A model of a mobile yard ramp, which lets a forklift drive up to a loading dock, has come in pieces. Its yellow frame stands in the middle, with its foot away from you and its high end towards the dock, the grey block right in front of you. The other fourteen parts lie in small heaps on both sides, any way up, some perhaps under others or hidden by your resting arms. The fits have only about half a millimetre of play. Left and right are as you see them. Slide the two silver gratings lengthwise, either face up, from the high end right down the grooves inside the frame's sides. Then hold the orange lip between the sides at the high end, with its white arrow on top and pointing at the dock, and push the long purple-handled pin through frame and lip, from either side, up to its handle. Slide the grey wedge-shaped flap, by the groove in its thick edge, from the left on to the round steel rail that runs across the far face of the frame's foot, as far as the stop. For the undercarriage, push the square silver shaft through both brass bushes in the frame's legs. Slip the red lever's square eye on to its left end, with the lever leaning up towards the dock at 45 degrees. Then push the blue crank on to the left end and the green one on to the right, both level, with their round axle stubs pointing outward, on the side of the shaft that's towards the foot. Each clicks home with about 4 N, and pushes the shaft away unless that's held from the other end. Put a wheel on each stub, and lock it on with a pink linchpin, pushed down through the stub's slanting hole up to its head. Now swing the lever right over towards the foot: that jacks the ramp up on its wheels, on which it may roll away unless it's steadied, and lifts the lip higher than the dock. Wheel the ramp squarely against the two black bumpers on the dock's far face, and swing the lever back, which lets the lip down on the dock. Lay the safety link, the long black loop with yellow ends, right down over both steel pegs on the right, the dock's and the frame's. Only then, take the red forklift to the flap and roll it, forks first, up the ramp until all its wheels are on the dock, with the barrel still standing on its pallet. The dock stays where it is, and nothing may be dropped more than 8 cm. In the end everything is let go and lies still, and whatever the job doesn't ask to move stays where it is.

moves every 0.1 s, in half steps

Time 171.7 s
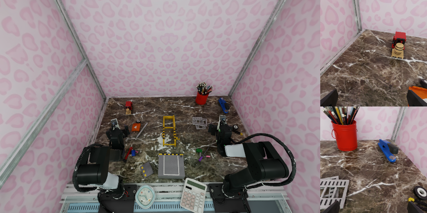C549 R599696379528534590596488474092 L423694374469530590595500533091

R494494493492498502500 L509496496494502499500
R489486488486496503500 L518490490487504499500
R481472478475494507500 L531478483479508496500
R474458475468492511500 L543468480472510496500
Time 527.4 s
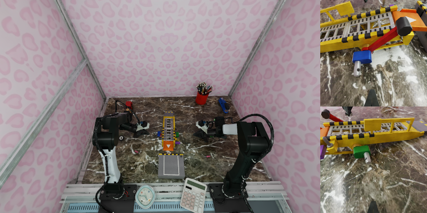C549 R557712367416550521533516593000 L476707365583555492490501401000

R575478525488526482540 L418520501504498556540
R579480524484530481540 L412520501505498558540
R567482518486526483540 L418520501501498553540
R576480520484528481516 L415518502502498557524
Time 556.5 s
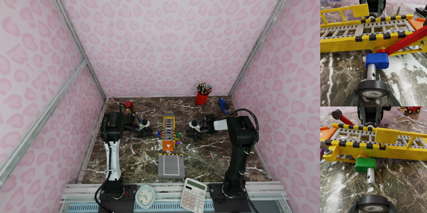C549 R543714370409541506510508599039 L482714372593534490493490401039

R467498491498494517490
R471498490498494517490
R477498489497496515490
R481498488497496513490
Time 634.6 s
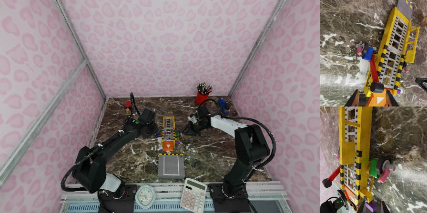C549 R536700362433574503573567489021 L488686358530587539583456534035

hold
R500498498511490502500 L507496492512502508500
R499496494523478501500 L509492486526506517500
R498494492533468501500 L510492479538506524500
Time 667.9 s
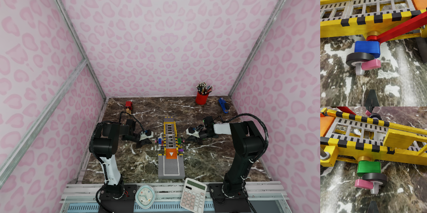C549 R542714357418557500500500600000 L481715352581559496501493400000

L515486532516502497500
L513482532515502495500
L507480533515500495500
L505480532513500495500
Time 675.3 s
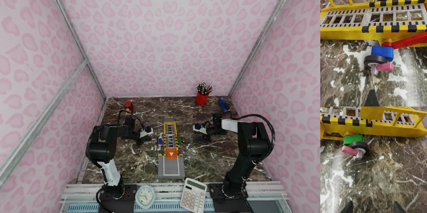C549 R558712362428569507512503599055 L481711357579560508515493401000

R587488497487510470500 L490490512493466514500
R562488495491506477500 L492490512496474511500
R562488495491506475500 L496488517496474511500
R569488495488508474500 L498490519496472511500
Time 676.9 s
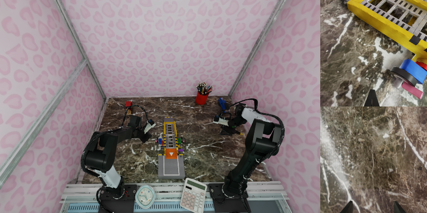C549 R604707370470595509539504592055 L481710365556578528562483423000

R584510502482514473500 L510470557506464511500
R567510496485510479500 L505478544506472509500
R568510493483512477500 L503486544502470510500
R570512493482512475500 L504492546498466511500
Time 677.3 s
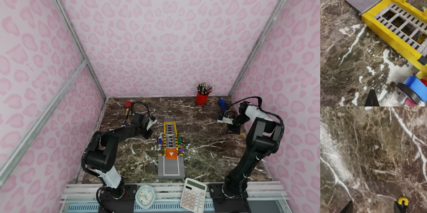C549 R616707371482598506544503590055 L483708370550580534571484432000

R586512502481516471500 L509492551497462513500
R565512496485514479500 L507490540500470510500
R569512495485514477500 L505490544498466511500
R571512497482514475500 L507494550497462513500
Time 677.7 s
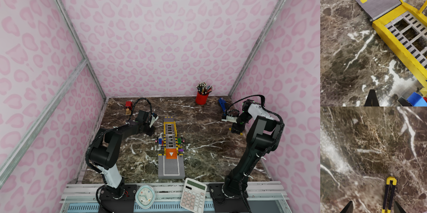C549 R627707373494600503550501586055 L485708374542583536580485442000

R572512503485514477500 L510492553497464513500
R571514499485514477500 L517492560497458515500
R566516492485512479500 L516496564493450516500
R543512493486508485500 L524498575492444518500
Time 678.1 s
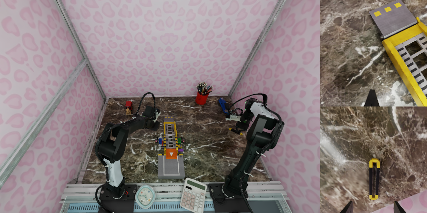C549 R637708375504600499556498583055 L490708383530587538589488457000

R525512493490506490500 L527500576490442519500
R510510490491504496500 L527504576490442521500
R504508489491502498500 L524506571490444521500
R502508491493502497500 L508506547492454518500
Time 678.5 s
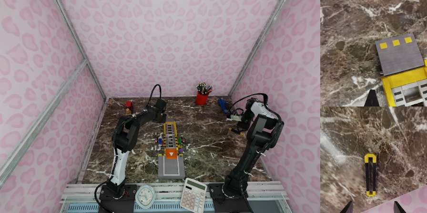C549 R639708375506600498556498583055 L499709396517591538597491479000

R503508493493502497500 L501512534494460518500
R501510494 L498512527493466516500
R499508496 L502510530497472515500
L501516522499478513500
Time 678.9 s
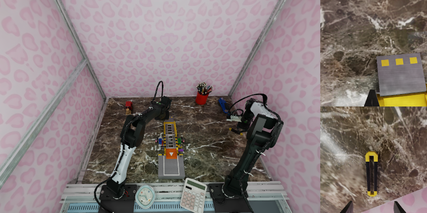C549 R640709374507600495557500582055 L502712402508593535600494493000

L496518511501482512500
L494516510503486512500
L494512511504490509500
L494508511506492509500
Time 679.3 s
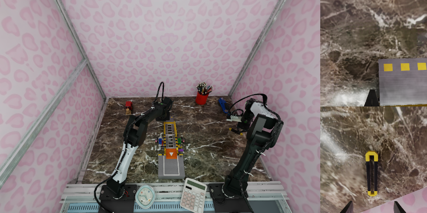C549 R640709374507600495558500582055 L502716402504595532600497497000

L494508511508494507500
L494504511508496507500
L496506511510496506500
L496510511510496506500
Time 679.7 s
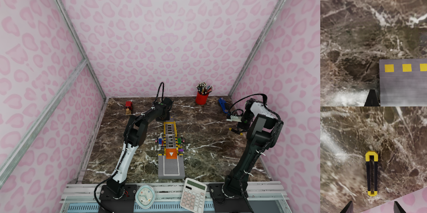C549 R640709374507600495558500582055 L502716402504595532600497498000

L496510511510496506500
L493512508508496507500
L493510508506496507500
L493510506506496507500
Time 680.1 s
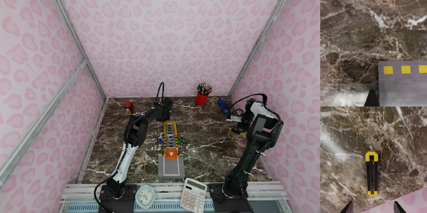C549 R640709374507600495558500582055 L502717402504594533600496498000

L493510506506496507500
L493506508508496507500
L493506506506496507500
L497504503505498505500
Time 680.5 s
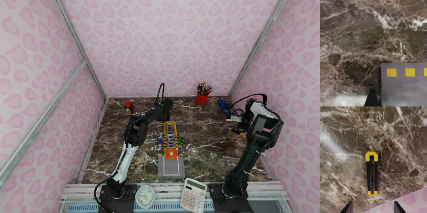C549 R640709374507600495558500582055 L501717403502594534600499499000

hold
hold
hold
hold
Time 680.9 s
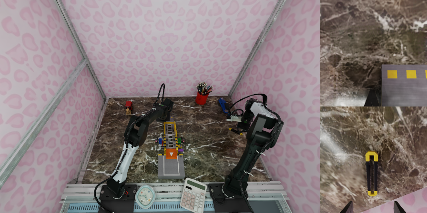C549 R640709374507600495558500582055 L501718403500593536600500499000

hold
hold
R498510498500500500485 L506500501
R493524497502498500485 L512504499502500500500
R495532497500498500491 L518502500
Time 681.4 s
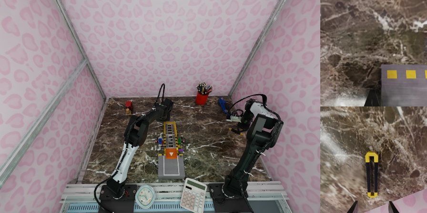C549 R639711373507600494558500582041 L502718403500593536600500499000

R495536497 L522502499504500499500
R501526506 L516502501
R501530504 L511500504
R500532500 L511500504
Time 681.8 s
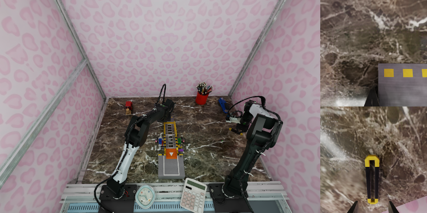C549 R639714373508600496558499582041 L503718403499593537600501500000

R500534498 L511500504
R500532498 L511500504
R500530498 L511500504
R500524498 L511500504
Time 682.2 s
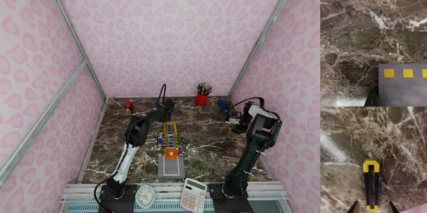C549 R640716374508600496558499582041 L503718403499593537600501500000

R497522497 L511500504
R497518497 L501496504
R497518495 L491494504497500497500
R497516495 L484484503
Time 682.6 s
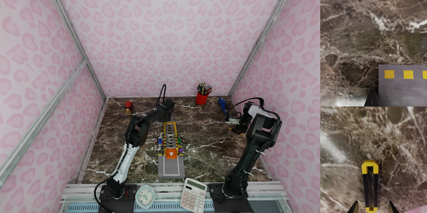C549 R640717374508600496558498582041 L503718403499593537600501500000

R497516495 L478474503495500497500
R497514495 L480458502495500497500
R500508498 L482446500
L480450500
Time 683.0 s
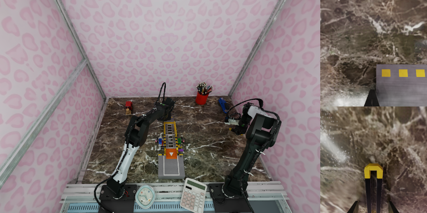C549 R639719373507600495557500582041 L503715404501593537600499500000

R500500500502500500467 L477462497
R500498500502500500467 L476470495
R500498500500500500483 L477470497
R500498500500500500491 L480468500
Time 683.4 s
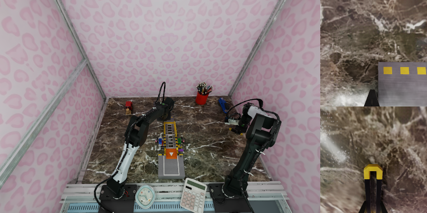C549 R639719373508600495557500582017 L502715403500594535600500500000

R500498500500500500491 L482468502
R500498500500500500491 L490468502
L499468504
L505476503
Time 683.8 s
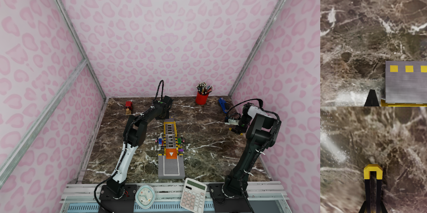C549 R639719373508600495557500582017 L500711403500594535600500500000

L504490501
L504504499
R500492500 L502508498
R500486500 L502508498
R500478500 L500508498
R500472500 L500508498
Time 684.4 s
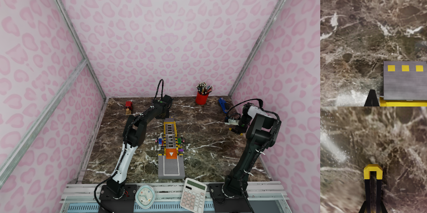C549 R639719373507600494557500582017 L500710403501593536600499500000

R500468500 L500508500
R503462505 L500508500
R504458509 L500508500
R506454511506502499490 L500508500
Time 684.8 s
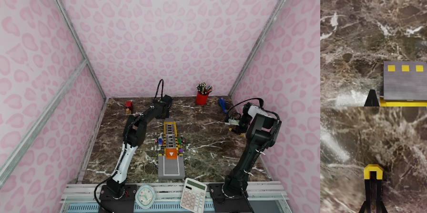C549 R639717372506600492557503582017 L500710403501593536600499500000

R504456509506502499490 L500506500
R504460509505500497490 L498506500
R502466510505500497490 L500506500
R504466509507500496490 L500506500
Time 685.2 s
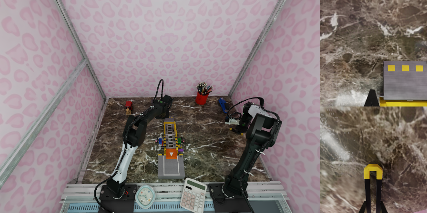C549 R639716372506599492557503582017 L500710403501593536600499500000

R506466511507502496490 L500506498
R506468511507502496490 L500506500
R505468511507500496490 L500506500
R504476507505500497490 L500506500
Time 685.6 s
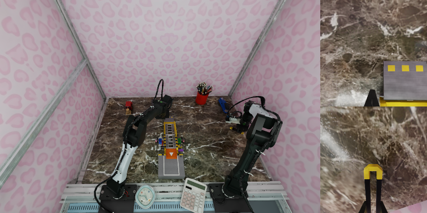C549 R639713373507600494557501582017 L500710403501593536600499500000

R503486503 L500506500
L500506500
R500506500 L500506500
R500506500 L500506500
R500506500 L498506500
R500506500 L498506500
R500506500 L500506500
R500506500 L500504498
